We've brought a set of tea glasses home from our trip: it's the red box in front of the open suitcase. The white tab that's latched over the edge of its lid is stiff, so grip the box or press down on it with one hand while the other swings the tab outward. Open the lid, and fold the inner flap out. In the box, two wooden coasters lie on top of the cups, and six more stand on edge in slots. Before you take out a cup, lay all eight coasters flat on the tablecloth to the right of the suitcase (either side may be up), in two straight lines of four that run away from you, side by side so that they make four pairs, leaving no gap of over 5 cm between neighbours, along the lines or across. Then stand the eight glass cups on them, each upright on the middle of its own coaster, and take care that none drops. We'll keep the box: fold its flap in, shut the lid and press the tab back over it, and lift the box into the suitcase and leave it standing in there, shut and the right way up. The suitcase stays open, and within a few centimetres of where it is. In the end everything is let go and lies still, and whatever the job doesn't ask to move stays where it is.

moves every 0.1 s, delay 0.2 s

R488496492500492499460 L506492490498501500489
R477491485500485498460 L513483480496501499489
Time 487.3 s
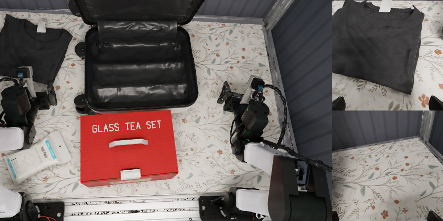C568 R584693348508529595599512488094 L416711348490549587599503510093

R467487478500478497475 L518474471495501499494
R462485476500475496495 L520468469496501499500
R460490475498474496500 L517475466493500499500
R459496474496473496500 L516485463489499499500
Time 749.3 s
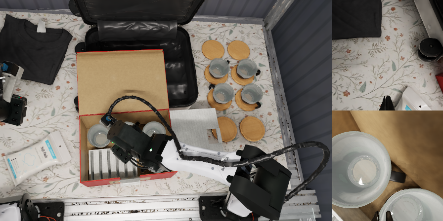C568 R486709302458583536564499577008 L422679319513583554597500478000

R501436499502502504493
R508438500502504503493
R519446499501507502493
R526450500501510501493
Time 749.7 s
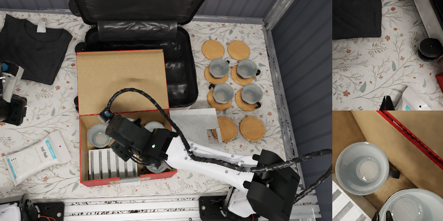C568 R486697301459584536564499577008 L422679319513583554597500478000

R530451502501512501493
R531449504502513501493
R533450508503514501493
R535452510503513501493
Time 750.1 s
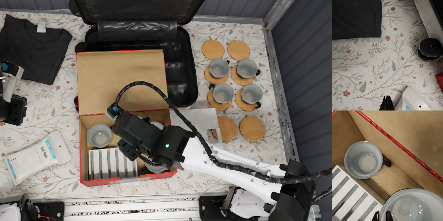C568 R493685300461585536569500573008 L422679319513583554597500478000

R538459515503513501493
R540464520503512501493
R540470524503511501493
R539474526503509501493
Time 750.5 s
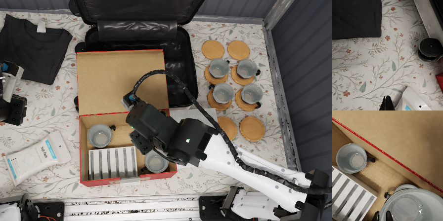C568 R502675303466585541577500564008 L422679319513583554597500478000

R535478528503505502493
R532481528504503503493
R528484528504501503493
R526488528504499503493
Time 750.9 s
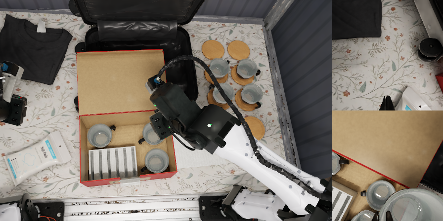C568 R516672313473586544584499554008 L422679319513583554597500478000

R524492529504498503493
R522495531504498503493
R520498532504497502493
R519500533504497502493
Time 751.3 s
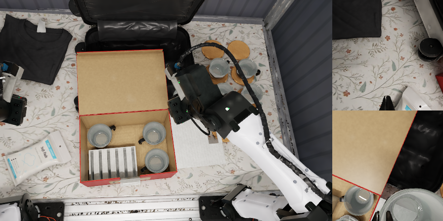C568 R527672322474585545587500549008 L422679319513583554597500478000

R519502535504497502493
R519501535505497502493
R519500536505497502493
R519499537505497502493
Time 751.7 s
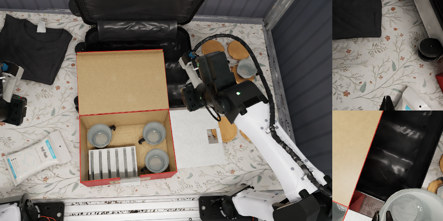C568 R536675332475586545588501547008 L422679319513583554597500478000

R519497538506498502493
R519493540507498503493
R518489542508498503493
R519489543508498503493
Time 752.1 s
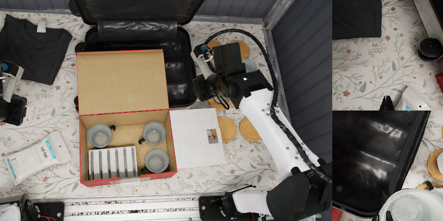C568 R546681342477587543589501545008 L422679319513583554597500478000

R519490543508498502493
R520492542507498502493
R521492542507498502493
R521492542507498501493
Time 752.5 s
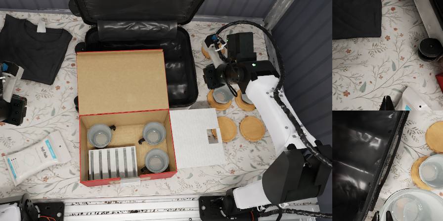C568 R554683353477586545590501543008 L422679319513583554597500478000

R522492541507498501493
R521493541507498501493
R522493541506498501493
R522494541506499501493
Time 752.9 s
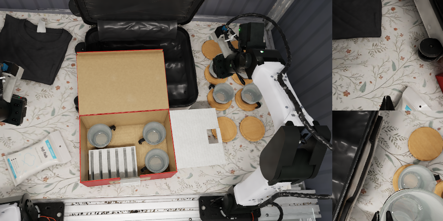C568 R563686364478586546591501542008 L422679319513583554597500478000

R523494540506499501493
R523495537505499501493
R523496537504499501493
R523497536503499501493
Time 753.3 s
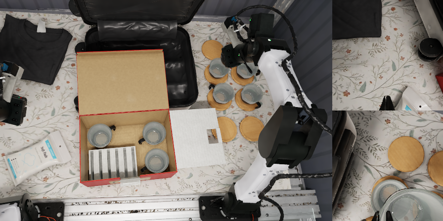C568 R572689376479585548592500540008 L422679319513583554597500478000

R523498535503499502493
R522499533
R522499532502499502493
R522499532502500501493
